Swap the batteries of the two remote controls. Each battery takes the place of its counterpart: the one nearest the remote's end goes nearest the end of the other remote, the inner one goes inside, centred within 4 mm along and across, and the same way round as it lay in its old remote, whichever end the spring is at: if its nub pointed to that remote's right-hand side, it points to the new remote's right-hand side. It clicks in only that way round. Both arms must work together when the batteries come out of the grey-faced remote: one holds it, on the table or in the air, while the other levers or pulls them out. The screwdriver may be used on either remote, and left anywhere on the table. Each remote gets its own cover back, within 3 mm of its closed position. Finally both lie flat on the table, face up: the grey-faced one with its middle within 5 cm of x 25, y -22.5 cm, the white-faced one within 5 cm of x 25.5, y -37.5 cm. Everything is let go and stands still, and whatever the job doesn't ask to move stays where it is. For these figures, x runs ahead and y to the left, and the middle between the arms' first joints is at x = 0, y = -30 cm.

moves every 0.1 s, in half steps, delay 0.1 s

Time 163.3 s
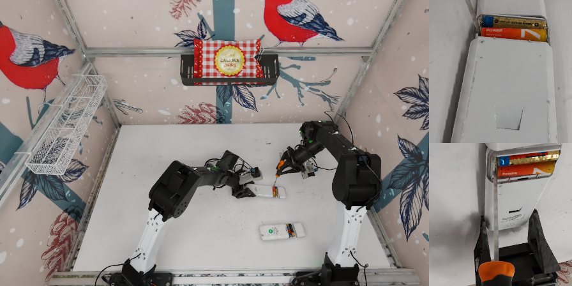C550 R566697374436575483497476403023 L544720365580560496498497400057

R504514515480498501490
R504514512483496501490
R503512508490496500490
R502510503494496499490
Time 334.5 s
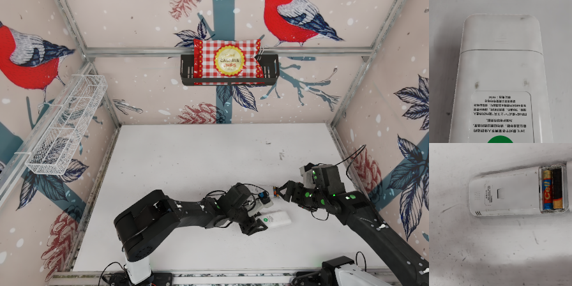C550 R565687344456576548586552497079 L545706326578562500526467409055

R468466543545446505500 L484444525449482484490
R467464542545446505500 L486442524448484483490
R465462540548446506500 L485444522448484483490
R464454541551446506500 L483446521448484483490
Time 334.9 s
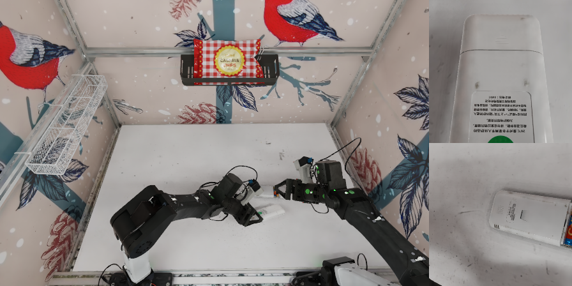C550 R563686348446570548584551520079 L541704331581559496535447423055

R464450541555448505500 L482448522449484484490
R464450539557450504500 L482448522448484485490
R465454533561454503500 L483448524448484485490
R467458529562456502500 L480450523448484485490
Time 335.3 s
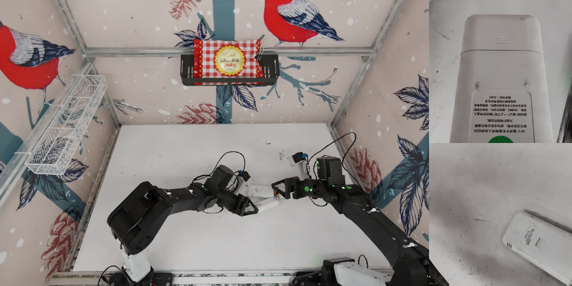C550 R559684352436561546576545547079 L537700336584554492540428444055

R467470523563460499500 L479454522448486485490
R470488514560464496500 L478458520446486487490
R469498506559468494500 L479460522446486487490
R468496505562468494500 L479462522443486486490
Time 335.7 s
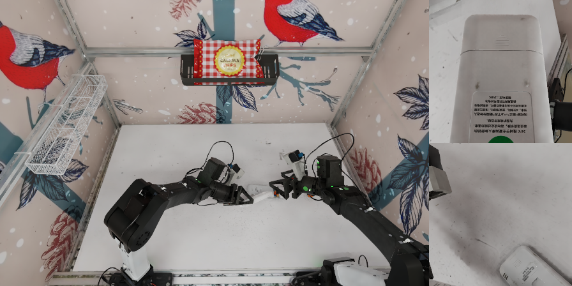C550 R557682355429551549568528568079 L533696341587547490542415468055

R468492508563468496500 L478466520443486486490
R467490506565468495500 L476470521442484488490
R465490505565468495500 L476472521443486489490
R466488502565468495500 L477472523443486489490
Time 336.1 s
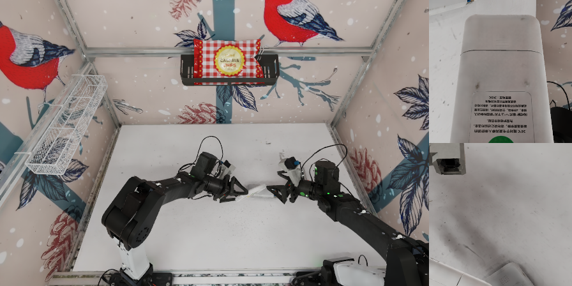C550 R554685355426543551559507580079 L528693345591541489541409496055

R466486502566470496500 L477470526443486486490
R467486500567470495500 L477470526442486488490
R468486498567470495500 L477470526443486486490
R468482498567468495500 L478468527446486487490
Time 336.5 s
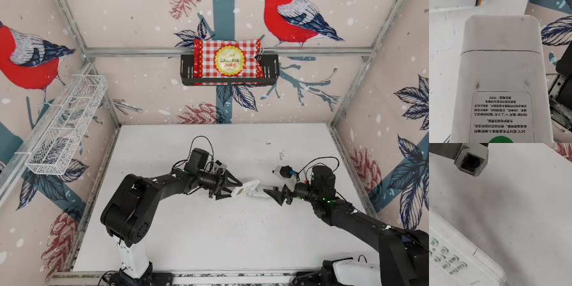C550 R551687356421534552549484586079 L524691350593535490537410525055

R468482495567468495500 L478468527446484487490
R468482492565470495500 L478468527449486487490
R474482490552476497500 L485474520460492488490
R476482489546478497500 L487478516466494489490
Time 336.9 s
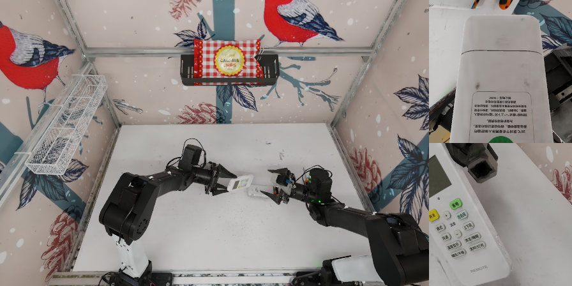C550 R548688357417525549537460584079 L520688355595530493529419550055

R480482488540480499500 L490478513469496489490
R479490486537482499500 L490478513471496490490
R480494485533482500500 L490480513474496490490
R485494484526484500500 L492484509481498492490
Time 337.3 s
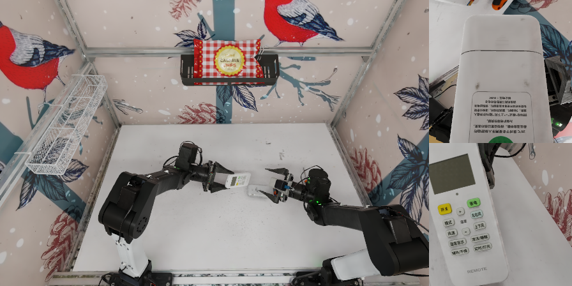C550 R546687358414519547531446578079 L518686357596526494524426563055

R483494485532482498500 L495488504487502493490
R480496485539480497500 L497490500492504493490
R480500485536480497500 L499492498495504494490
R483494485527484499500 L497492500496504495490
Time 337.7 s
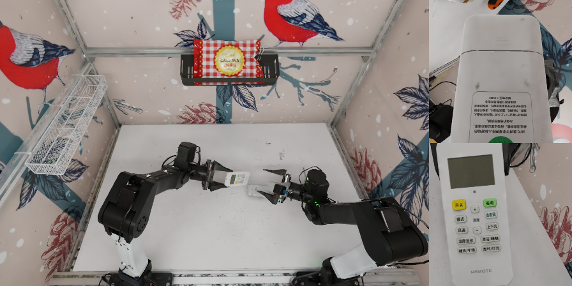C550 R544689358411516543523435572079 L517685358597525495522430568055

R488486484521488501500 L497494500496504495490
R490486485515490503500 L499494498496504495490
R490490485510492503500 L499494498496504495490
R492494486507494502500 L499494498498504494490
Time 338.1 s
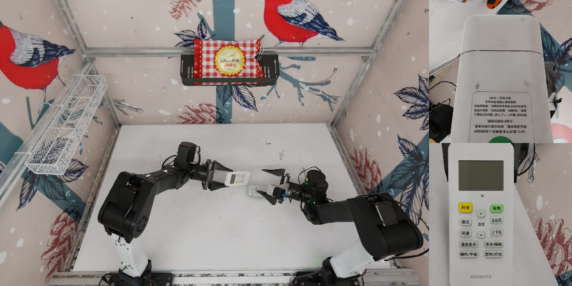C550 R544688357410514542521429568079 L517685358597524495521430568055

R492496486504494502500 L499494498498506494490
R492496486504494502500 L498496497499506496490
R492496486502494503500 L498498497498506497490
R493496488502494503500 L498496497498504497490
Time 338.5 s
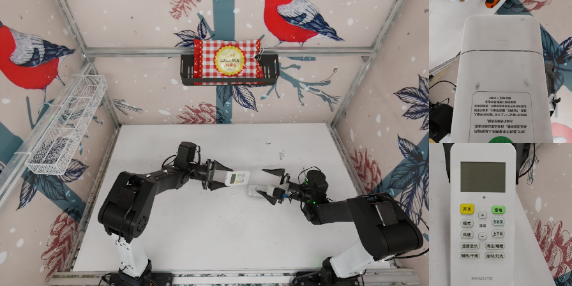C550 R543688357410514542521429567079 L517685359597524495521430568055

R493496488502494503500 L498496497498504497490
R493496488502494503500 L498496497498504497490
R493496488502494503500 L498496497498504497490
R493496488502494503500 L498496497498504497490
R493498488 L498496497496504495490
R494502489 L498498497498504497490
R498504494
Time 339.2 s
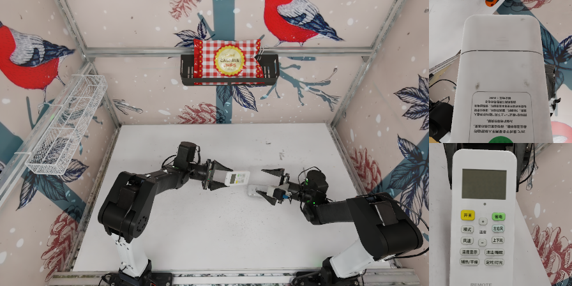C550 R543687356409512540520428566079 L517685358597523494521430568055

R499504496
R500504497
R500504497
R500504497
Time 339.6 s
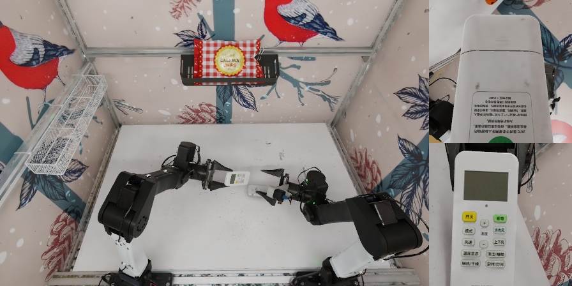C550 R542687356409511540520427566080 L517685358597523494521430568055

R500504497
R500504497
R500504497
R500504497
